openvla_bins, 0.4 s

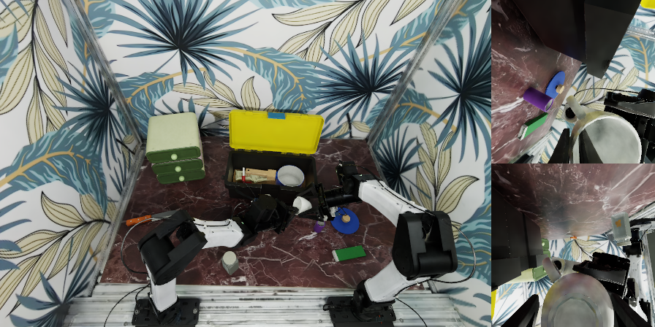R 192 145 836, -89 29 36, -5 72 -70, 69. L 172 168 847, 82 -10 57, 19 -89 -42, 8. Camera 904, 1 -61 -79

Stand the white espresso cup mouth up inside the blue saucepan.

128 129 127 128 128 128 182 128 127 127 131 130 130 0
